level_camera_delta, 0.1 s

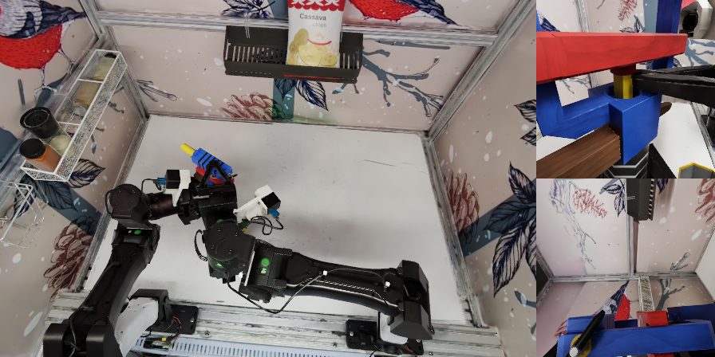R -99 516 322, -19 -2 98, -5 100 1, 68. L -110 616 343, 97 -3 23, 23 5 -97, 32. Camera 935, 1 85 53, 100 -1 0

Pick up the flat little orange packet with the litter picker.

R501463501499490495501 L502466503494490501468
